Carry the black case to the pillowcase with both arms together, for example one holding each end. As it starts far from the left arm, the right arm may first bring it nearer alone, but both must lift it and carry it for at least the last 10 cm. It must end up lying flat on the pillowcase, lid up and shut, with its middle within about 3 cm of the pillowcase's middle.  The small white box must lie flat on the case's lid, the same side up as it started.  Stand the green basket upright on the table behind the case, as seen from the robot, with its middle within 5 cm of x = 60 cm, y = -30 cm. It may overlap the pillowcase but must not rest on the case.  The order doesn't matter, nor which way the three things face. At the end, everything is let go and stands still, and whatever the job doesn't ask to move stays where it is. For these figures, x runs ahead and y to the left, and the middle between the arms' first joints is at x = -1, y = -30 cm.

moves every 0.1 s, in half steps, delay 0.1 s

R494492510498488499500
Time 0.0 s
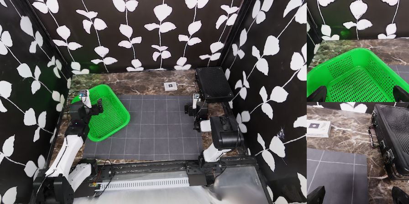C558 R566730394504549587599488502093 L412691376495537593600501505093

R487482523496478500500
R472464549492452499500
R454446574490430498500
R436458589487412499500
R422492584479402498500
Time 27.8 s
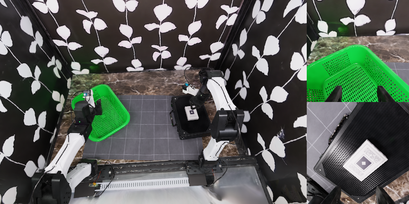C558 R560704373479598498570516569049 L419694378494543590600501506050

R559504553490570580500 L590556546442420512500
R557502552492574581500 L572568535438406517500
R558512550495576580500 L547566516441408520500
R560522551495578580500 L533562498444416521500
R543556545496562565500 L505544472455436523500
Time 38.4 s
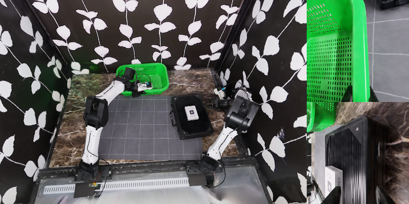C558 R582724385427562529567574508049 L485725414559577526507527404018

hold
hold
hold
hold
L499500497497500501530
L499500497497500501530
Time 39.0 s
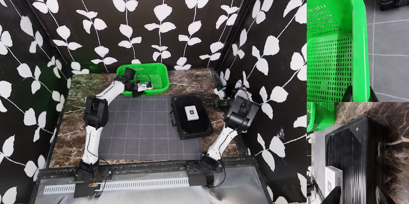C558 R582724385427562529567574508049 L485725414560576526507527404021

L498500499497500501524
L495502502
L496500505
L495496507
L490484505
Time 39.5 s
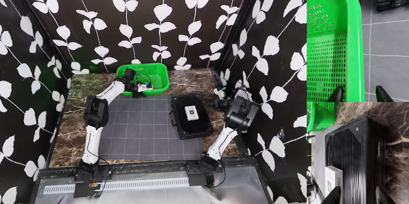C558 R582724385427562529567574508049 L486726412560576523506524403047

L481470504
L463446496506498502500
L449422489506498502500
L439394474508498501500
L438372461509498499500
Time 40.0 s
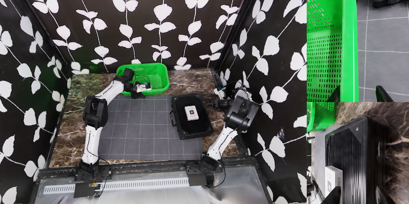C558 R582724385427562529567574508049 L482725410559578521507521402047

L487394424504498501500
L534430395497496503500
L573470374490494505500
L594488374487492506500
L591490394492488503500
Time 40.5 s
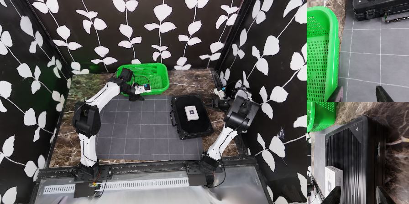C558 R582724385427562529567574508049 L485713393557580517506517402047

L580488415499482502500
L574490430504482501500
L575490439507482498500
L576496448508484497500
L574500454510484495500
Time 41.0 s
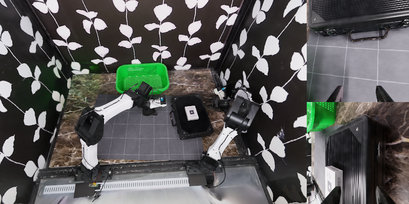C558 R582724385427562529567574508049 L504718371553584511508508401047

L574502460510486495500
L575508462513488494500
L567512470511488494500
L559524476510490497500
L539524489507490498500
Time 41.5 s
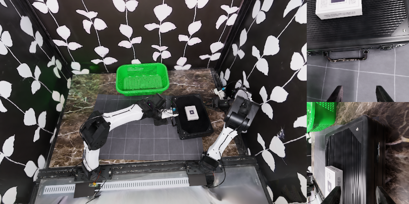C558 R582724385427562529567574508049 L520721358554583513510510401047

L527516498509490499500
L513502510510490497500
L506498513510492497500
L502498511507494498500
L500500511506496500500
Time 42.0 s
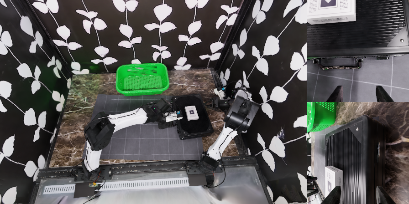C558 R582724385427562529567574508049 L524724356554583515512510401047

L501500509506496500500
L501500509506496500500
L501500509506498500500
L500500504
hold
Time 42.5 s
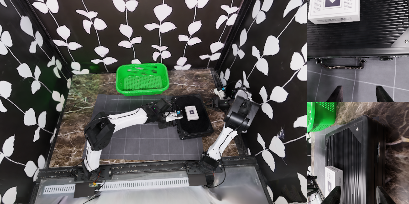C558 R582724385427562529567574508049 L524724357553583518514512402047

hold
hold
hold
hold
R496502499500500500540 L505510498501500498487
R493506497500500500540 L512520496500500500487
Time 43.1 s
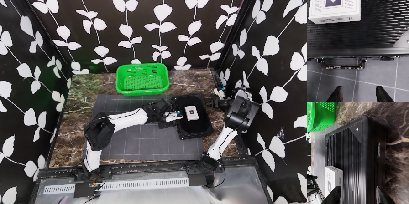C558 R582724385427562529567574508058 L524724357553582519514513402044

R484512496500500500525 L528544494498500499492
R480516496503500499505 L541562494
R476510501 L543562500
R474502507506500496500 L540550507
R480490512508502495500 L537524516502498494500
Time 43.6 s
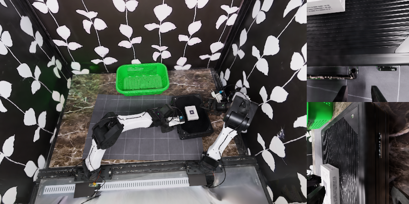C558 R578729382426562526565576505092 L528736354551584516512512401034

R484482513511502494500 L536508523505496491500
R492478514511502494500 L534494522505496491500
R495480513510502495500 L533492519505498491500
R496480511510500497500 L525490514503498493500
R496482509510500497500 L520492510502498494500
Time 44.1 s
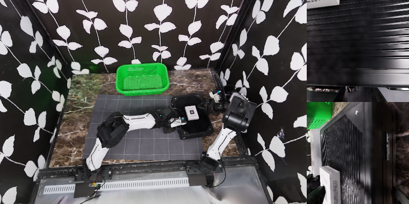C558 R576729383427562527566575505092 L532741356552584518513513402034

R496482509510500497500 L514490508
R496480509510500497500 L512490507
R496482509507500498500 L512490507
R497486507 L512490509
R499494504 L508490507
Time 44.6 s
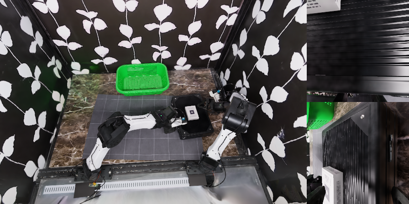C558 R575728383428563529567574508092 L533741356553583518514513402034

R499496504 L505492504
R499496504 L501496503
R499496504
R499496504
R499496504
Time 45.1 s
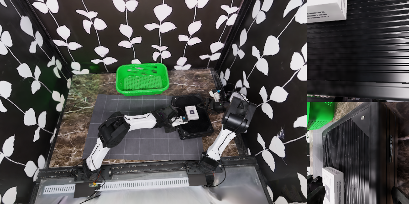C558 R575727383428563529567574507092 L534740357553582519514513402034

R499496504
R499496504
R499496504
R499498504
R499498502
R499498502
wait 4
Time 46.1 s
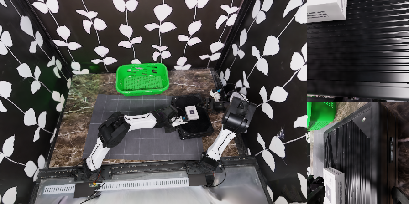C558 R575727384428562529567574508092 L534740357553582519514513402034

hold
L500500500500500500466
R498500499 L501500503500500500466
L501500498498502499487
L501502496498502499492
R490502492495500502500 L510492502500502494492
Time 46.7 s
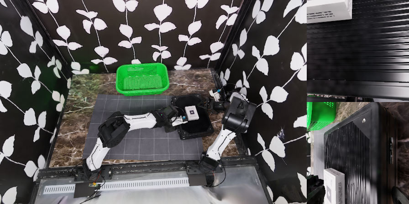C558 R575727384427562530567574508093 L534739358553582520515514402009

R484500485491500507500 L519482507504502489492
R469498471482500514500 L535460520510502480492
R454496458472500521500 L552438531517502472492
R439490442462500530500 L569410544524500460492
R421486426450500541500 L587382557533500448492
R422478431454500542500 L595358560536500441492
R422470435457500544500 L601334565541502434492
R421452439461502545500 L611284569546502426492
R419434443464502548500 L617236573552502415492
R420410445465502546500 L615204573553502413492
R420388445467502547500 L614170572554502410492
R420370445467502547500 L611154569554502410492
R423368444467502545500 L608142564556504410492
R424384442466502545500 L608146559559506409492
R424402441466500545500 L607154557559506409492
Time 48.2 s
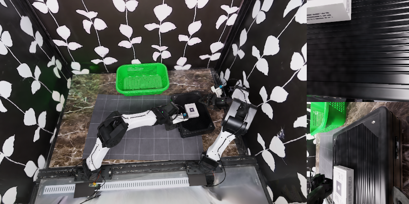C558 R575715385427561531566575509094 L534733359551584519517512402009

R424422441464500544500 L605174556559506409492
R424436441464500544500 L607192557558506411492
R426444441464502544500 L609200557559506409492
R426446443466502543500 L609202557559506409492
R427446446466502543500 L610202560561506410492
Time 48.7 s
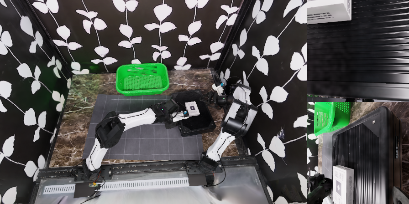C558 R574711384426561530565575508094 L533729359551584519517512402009

R427446446466502543500 L610202560561506408492
R427446446466502543500 L610202560561506408492
R427446446466502543500 L612202561561506408492
R429444446463504550500 L616216560559506415492
R430442449460504558500 L622232560556506421492
R420440447462504560500 L614212555558508422492
R411438448460506564500 L605200551559508420492
R384438444466504566500 L576228542556510427492
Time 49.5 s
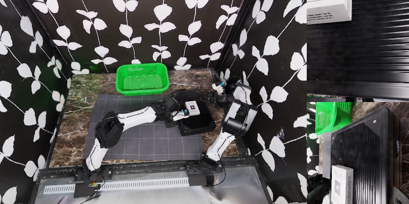C558 R574710384425560530564576509094 L533725359549585518517511402009

R362436442469500568500 L548252536554510433492
R328432433475496565500 L524248533559512426492
R309420428480494563500 L513244539566514414492
R304416426483490560500 L507252542569518411492
R310420426483488556500 L514260546570520409492
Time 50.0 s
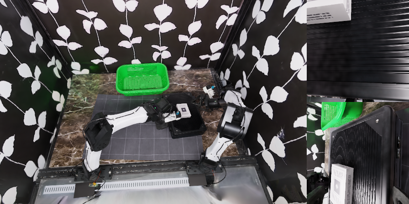C558 R557711379421555526560580511094 L515723353540590515517509402009

R315426428481484555500 L515268551570522407492
R303436415475476553500 L495272547576526405492
R290440399468468554500 L463272546579530402492
R285446386464460555500 L433270551583532397492
R280442382466456555500 L431270550587538403492
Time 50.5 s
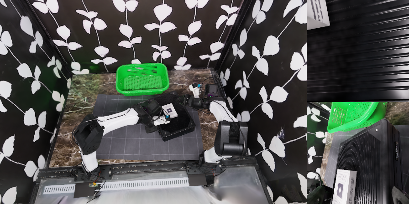C558 R533707378421553532560577521094 L495726347535593509519503402009

R315434418483466543500 L482284574586530417492
R374456477498492521500 L498340570574530436492
R405482519506508507500 L464396542555524457492
R427508534508516501500 L457420535547518467492
R435528541509520499500 L464430533548514471492
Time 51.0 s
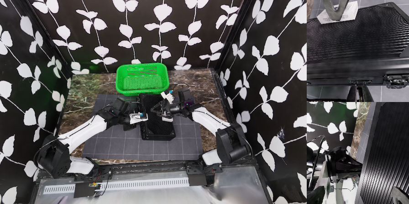C558 R497697358406535500534591523094 L477712350559578521512518402008

R460548549510524495500 L489458539546514471492
R479562548512524492500 L511486543543516472492
R495576547512526485500 L523508545542516469492
R499580547514524482500 L533518547542518465492
R500572543513522484500 L538502547542518463492
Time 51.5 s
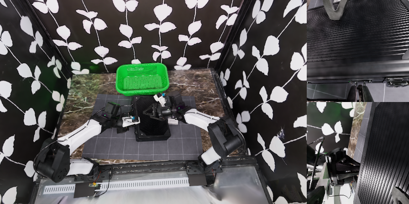C558 R488706359408538502538590522094 L468723350561576522512519403008

R503564542515520484500 L541480544545518462492
R514564531507520481500 L539458539539514466492
R523570524502520479500 L532454534534512474492
R533576519494520476500 L523458528528508483492
R541584516489522472500 L513468522523504490492
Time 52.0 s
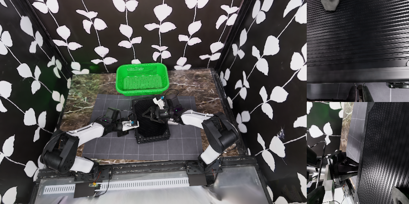C558 R488715360411545505545587519093 L467734350563574522512519403008

R547586523490524470500 L507474520520502493492
R552588527493528469500 L500480517517500496492
R561590541497534464500 L490496505508498501492
R574592559501542460500 L478510489499496508492
R585592574505550455500 L469520475490496513492
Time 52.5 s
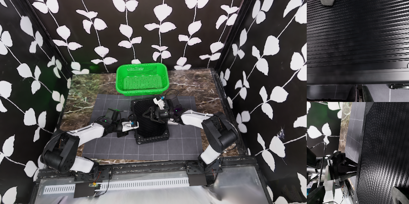C558 R488716361411546507546587519093 L466736350561576522512519403008

R593592581507554454500 L463528462483494515492
R585588567506548457500 L468522466485494511492
R578584554503542460500 L470520467486494509492
R568584539497536463500 L472518468487494510492
R565584532494532466500 L472518468487494510492
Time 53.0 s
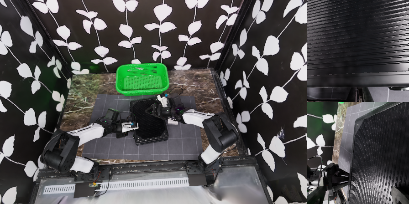C558 R492717368415549520553583519092 L465737349559578522512518402008

R564584529494532466500 L472520468487494510492
R562582528494530466500 L472518468487494510492
R562582528491530467500 L471518469487494510492
R563582526491530467500 L471520469487494510492
R563582526491530467500 L472518468487494510492
R559572525491530467500 L478518474487492510520
R557562524491530467500 L484518481487490510520
